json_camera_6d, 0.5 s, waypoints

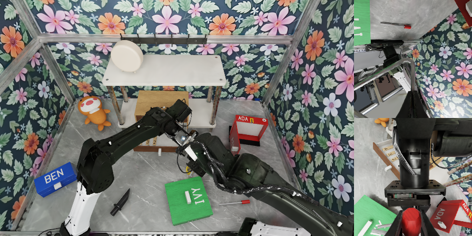R 56 106 683, -32 -15 93, 65 -75 10, 23. L 96 140 755, 75 65 9, 64 -76 11, 5. Camera 883, 1 -64 -76
{"right": {"position": [0.056, 0.106, 0.683], "rotation": [-0.684, -0.644, -0.342, 0.654, -0.749, 0.103], "gripper": 0.023}, "left": {"position": [0.096, 0.140, 0.755], "rotation": [-0.141, 0.019, 0.990, 0.643, -0.758, 0.106], "gripper": 0.005}}

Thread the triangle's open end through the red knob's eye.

{"right": {"position": [0.054, 0.104, 0.683], "rotation": [-0.667, -0.663, -0.340, 0.663, -0.736, 0.137], "gripper": 0.013}, "left": {"position": [0.096, 0.139, 0.755], "rotation": [-0.139, 0.019, 0.990, 0.642, -0.760, 0.105], "gripper": 0.000}}
